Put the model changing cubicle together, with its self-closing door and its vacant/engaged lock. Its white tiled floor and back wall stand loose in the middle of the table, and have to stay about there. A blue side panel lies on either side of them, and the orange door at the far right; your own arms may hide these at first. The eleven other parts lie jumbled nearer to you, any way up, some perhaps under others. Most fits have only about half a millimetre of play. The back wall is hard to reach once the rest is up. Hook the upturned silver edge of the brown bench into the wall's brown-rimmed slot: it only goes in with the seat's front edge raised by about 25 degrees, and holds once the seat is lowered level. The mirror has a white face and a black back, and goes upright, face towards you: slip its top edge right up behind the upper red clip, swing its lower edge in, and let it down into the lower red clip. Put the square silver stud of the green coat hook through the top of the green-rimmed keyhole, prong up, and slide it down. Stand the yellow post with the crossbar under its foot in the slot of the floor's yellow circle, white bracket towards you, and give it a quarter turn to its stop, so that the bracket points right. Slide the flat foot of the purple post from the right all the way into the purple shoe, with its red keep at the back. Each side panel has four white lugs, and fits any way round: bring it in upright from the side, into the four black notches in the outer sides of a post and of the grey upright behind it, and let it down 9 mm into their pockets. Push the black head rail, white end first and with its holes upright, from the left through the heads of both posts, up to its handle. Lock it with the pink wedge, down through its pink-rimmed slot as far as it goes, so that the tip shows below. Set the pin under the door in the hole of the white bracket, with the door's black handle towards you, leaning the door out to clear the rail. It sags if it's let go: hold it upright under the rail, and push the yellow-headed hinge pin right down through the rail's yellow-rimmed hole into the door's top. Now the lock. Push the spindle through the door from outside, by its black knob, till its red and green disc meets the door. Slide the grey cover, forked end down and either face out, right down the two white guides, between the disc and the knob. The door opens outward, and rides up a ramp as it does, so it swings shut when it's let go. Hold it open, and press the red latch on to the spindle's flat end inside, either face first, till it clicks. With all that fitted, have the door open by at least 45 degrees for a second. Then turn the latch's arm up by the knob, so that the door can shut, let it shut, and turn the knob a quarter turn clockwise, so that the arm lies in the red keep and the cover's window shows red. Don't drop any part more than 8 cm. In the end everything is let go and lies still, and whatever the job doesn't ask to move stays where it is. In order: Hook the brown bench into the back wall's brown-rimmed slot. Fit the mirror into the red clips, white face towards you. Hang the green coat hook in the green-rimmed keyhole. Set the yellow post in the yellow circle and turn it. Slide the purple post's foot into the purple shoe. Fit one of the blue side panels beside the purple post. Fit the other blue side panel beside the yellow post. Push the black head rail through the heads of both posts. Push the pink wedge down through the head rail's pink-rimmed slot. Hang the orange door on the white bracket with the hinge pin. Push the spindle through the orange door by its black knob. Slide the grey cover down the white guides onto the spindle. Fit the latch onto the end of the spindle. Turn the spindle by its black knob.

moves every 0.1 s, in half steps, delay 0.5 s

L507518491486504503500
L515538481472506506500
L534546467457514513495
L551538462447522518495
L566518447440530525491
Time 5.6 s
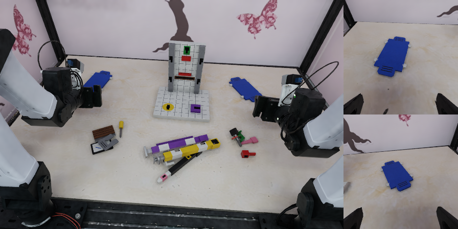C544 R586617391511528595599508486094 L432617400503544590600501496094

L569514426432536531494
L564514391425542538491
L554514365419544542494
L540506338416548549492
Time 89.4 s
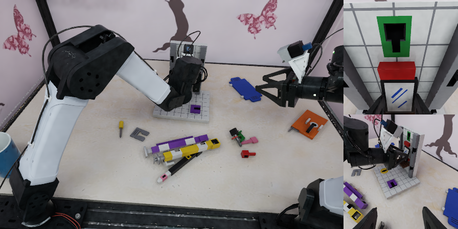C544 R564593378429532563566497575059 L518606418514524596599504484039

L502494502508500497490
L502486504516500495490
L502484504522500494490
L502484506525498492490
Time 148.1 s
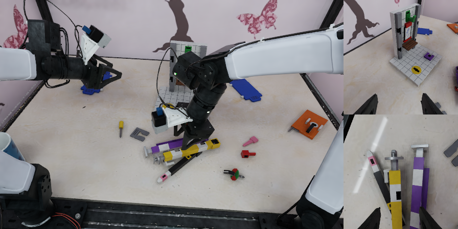C544 R511623346465594498468490594050 L461588387575540553556504417058

R500494496 L511506483500512494500
R500496496 L511508483498510494500
L509508487498508496500
L505506492498506496500
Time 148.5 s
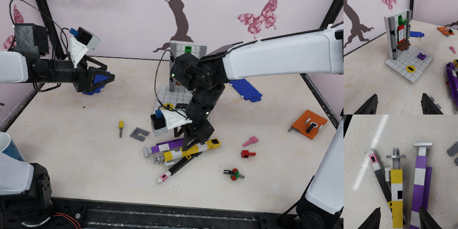C544 R512623346468595498466490594050 L459587383579536549551504414058

L504504496
L502504498
L500506500
L498506502
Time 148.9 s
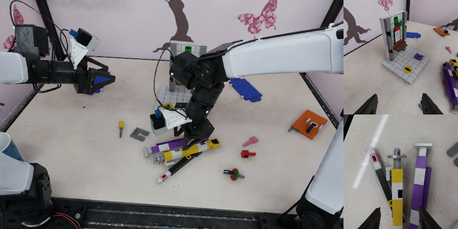C544 R512622346468595499465490593050 L459587381582535546548503412058

L498506502
L498504502
hold
hold
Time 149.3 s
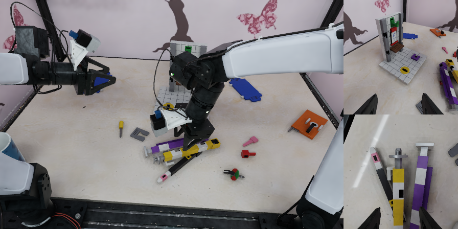C544 R512622346469595498464490593050 L460587380583534544546503411058

hold
R494510504502502500492
R488522507506504500492
R482540503506504498492
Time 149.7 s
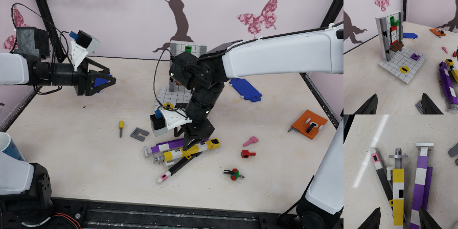C544 R512622346469595498464490593050 L460588380583534544546502411058

R482554499506506498500
R489560493502506496500
R495558490500504496500
R500540494498504498500
R504528494498504498500
R506518496
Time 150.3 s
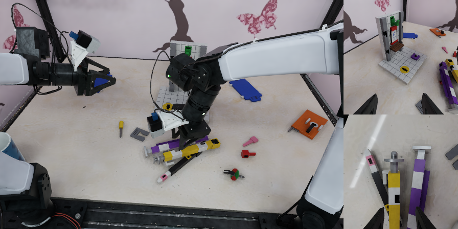C544 R509625346469595501464488592041 L460588380583534544546502411058

R508514493
R508514493
R507514491
R509512491
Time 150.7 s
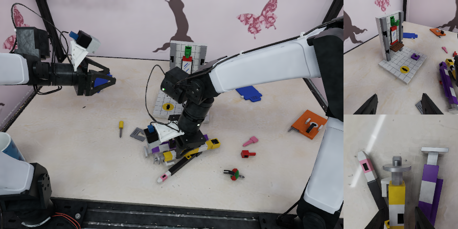C544 R508632345471596500464489593040 L460588380583534544546502411058

R509512491
R508510493
R504504498
hold
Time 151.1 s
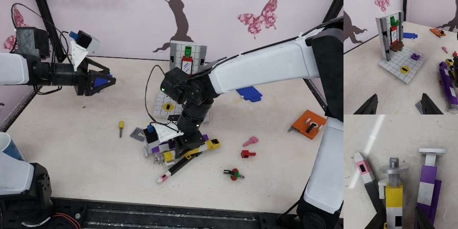C544 R508632345470595501464488593040 L460588380583534544546502411058

hold
R500502500500500500460
R500500500500500500460
R500500500500500500483
